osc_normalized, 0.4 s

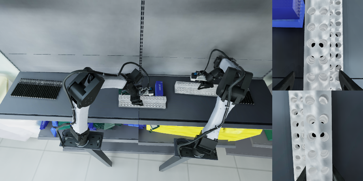R 412 -377 39, 2 33 -94, 100 -3 1, 31. L 284 3 28, 3 -49 -87, -100 -4 -1, 74. Camera -187 13 855, 54 3 -84, 8 -100 2

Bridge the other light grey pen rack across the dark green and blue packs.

[-0.018, 0.051, 0.317, 0.012, 0.009, -0.002, 1.00, 0.003, 0.012, 0.276, 0.012, 0.001, 0.008, -0.64]
